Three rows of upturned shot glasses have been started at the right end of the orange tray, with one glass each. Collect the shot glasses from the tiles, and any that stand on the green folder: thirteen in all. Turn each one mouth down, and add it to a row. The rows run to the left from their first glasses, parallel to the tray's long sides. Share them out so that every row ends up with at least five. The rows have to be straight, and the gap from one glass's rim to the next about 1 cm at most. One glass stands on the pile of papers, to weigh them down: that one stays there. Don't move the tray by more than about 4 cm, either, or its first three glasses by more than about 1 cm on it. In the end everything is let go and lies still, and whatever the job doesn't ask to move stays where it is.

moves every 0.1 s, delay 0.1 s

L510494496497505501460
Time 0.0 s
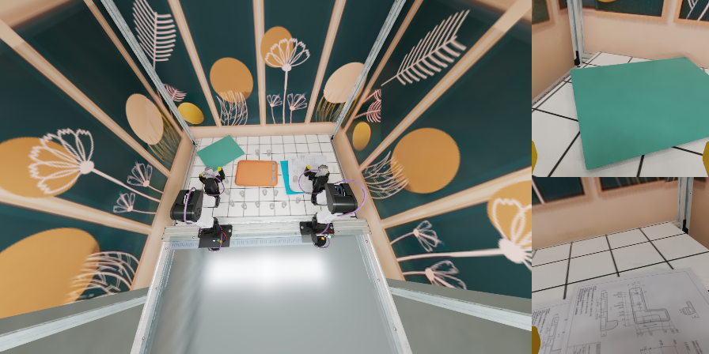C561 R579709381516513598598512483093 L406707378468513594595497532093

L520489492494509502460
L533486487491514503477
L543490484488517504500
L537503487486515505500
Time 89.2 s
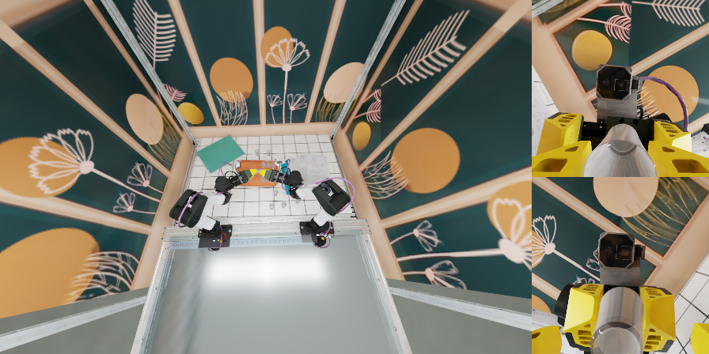C561 R489676355406480527499582558070 L483676357589478540501413450031

hold
hold
hold
R500501499499499499460
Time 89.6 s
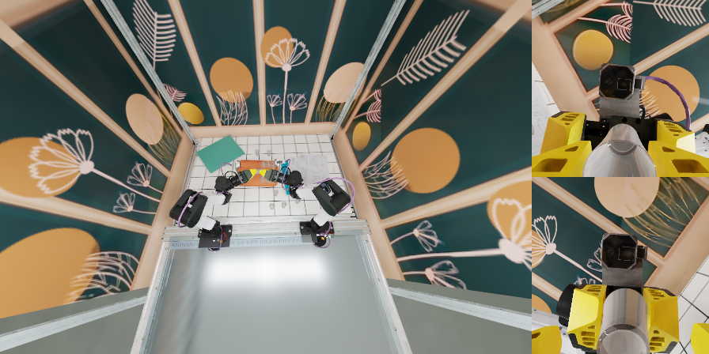C561 R489676355406479527499582558070 L483676357589479540501413451031

R500501499499499499460
R500502499499499499460
R499504500499500499480
R499503500499499499487
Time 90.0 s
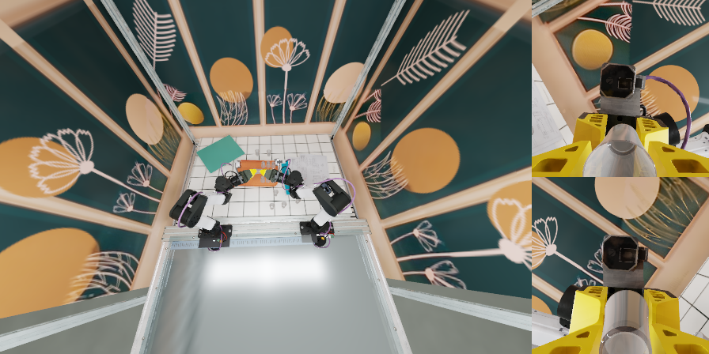C561 R489675355406479528499582558025 L483676357589478540501413450031

R499503500499499499488
R500503500499499499488
R499503500
R499503500
R499503500
R499503500
R499503500
R499503500
R500503500
R500503500
R499503499
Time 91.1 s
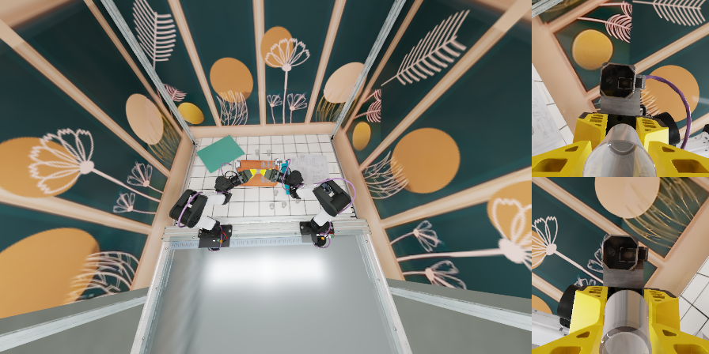C561 R489675355406479527499582558025 L483676357589478540501413450031

R499503499
R500503499
R500503500
R500503500
R500503499
R500503499
R500503500
R500503499
R500502499
R500502500
R500502500
R500502500
R500502500
R500502500
R500502500
R500502500
R499502500 L500500499500500500521
R500502500 L500500499500500500521
L500500500500500500516
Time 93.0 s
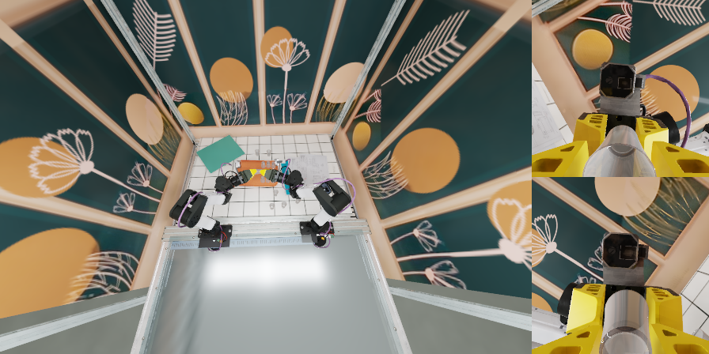C561 R489676355405480526499582557024 L484676357589479540501413451043

R501498502
R502496503501503502490
R502496503501503502490
R508498504504501496490 L491502505501500505500
R514499505506500491490 L482505510502500511500
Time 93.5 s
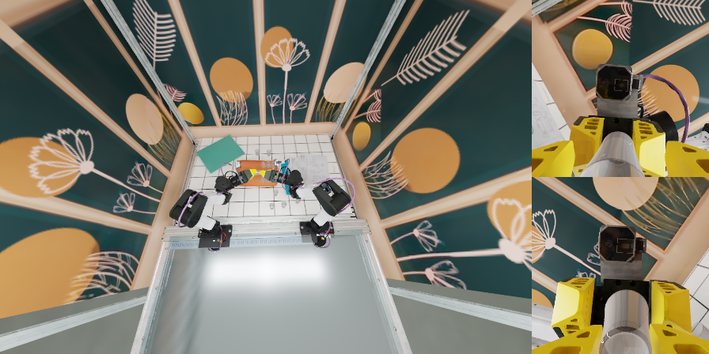C561 R489677354405482524499582557024 L484676357589479540501413451051

R518502509509497484490 L477508522503500517500
R521500511513495481490 L478509532504500521500
R517501513516492478490 L486512538503502524500
R513507513515490476490 L491520538502503527500
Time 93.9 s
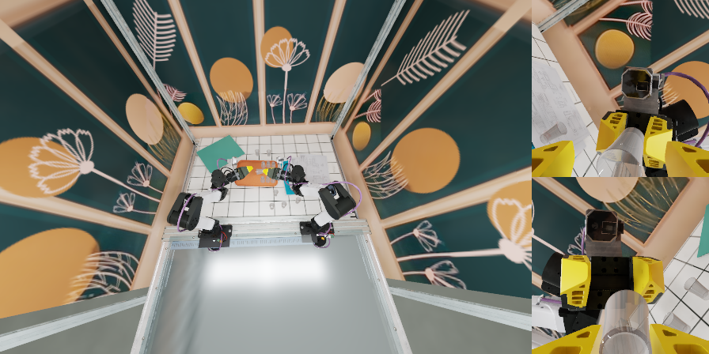C561 R494679359403494524510579561024 L477678364590491542516416448051

R508507506511491481490 L495520525499503520500
R507511505510490481490 L496528527497502521500
R507512506511490480490 L495534531496501522500
R507505506510492485490 L494526528497501518500
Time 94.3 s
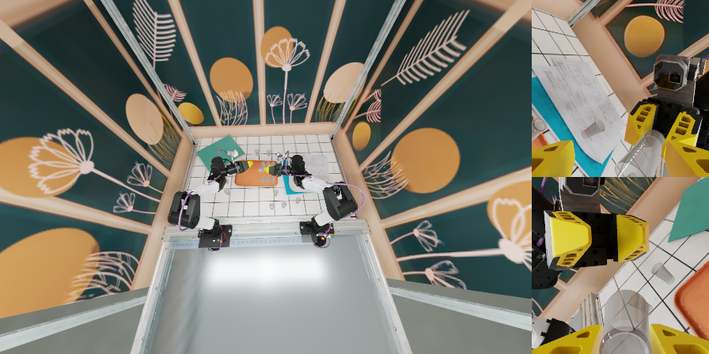C561 R496682363402512517520570569024 L476680374591508540532423445051

R507510510510492483490 L493524531499500519500
R507521511508492479490 L493526533499500521500
R507523516510491476490 L495527542500500525500
R508523516511491475490 L494530545500498527500
